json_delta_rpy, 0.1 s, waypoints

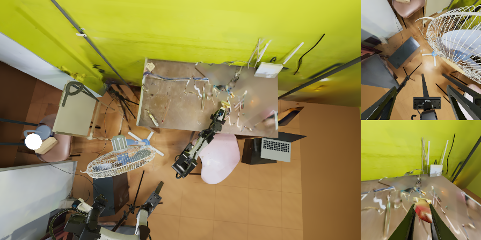R -3 -638 230, 12 -98 -17, -98 -14 13, 27. L 269 279 309, 44 1 -90, 3 -100 0, 93. Camera 73 -265 1254, 11 -14 -98, -80 -60 0

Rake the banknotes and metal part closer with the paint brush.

{"right": {"position": {"x": 68.4, "y": -14.4, "z": 17.9}, "rotation": {"roll": -0.7, "pitch": -0.9, "yaw": 10.9}, "grip": 0.25}, "left": {"position": {"x": -0.1, "y": -0.1, "z": 0.2}}}
